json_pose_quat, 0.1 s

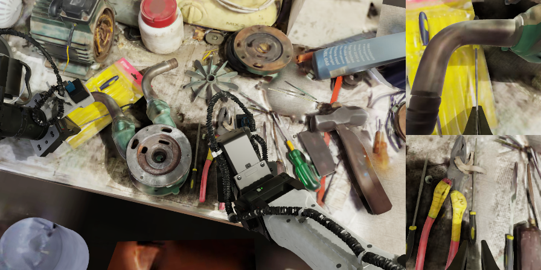R 320 -60 33, 46 13 -88, 29 -96 1, 16. L 332 278 27, 35 -41 -84, -72 -70 4, 1. Camera 72 -44 806, 37 9 -93, 23 -97 0
{"right": {"position": [0.320, -0.060, 0.033], "rotation": [0.033, -0.959, -0.142, -0.245], "gripper": 0.016}, "left": {"position": [0.332, 0.278, 0.027], "rotation": [0.127, 0.887, -0.367, 0.248], "gripper": 0.001}}

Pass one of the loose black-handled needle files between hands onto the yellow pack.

{"left": {"position": [0.347, 0.285, 0.026], "rotation": [0.106, 0.892, -0.361, 0.250], "gripper": 0.000}}
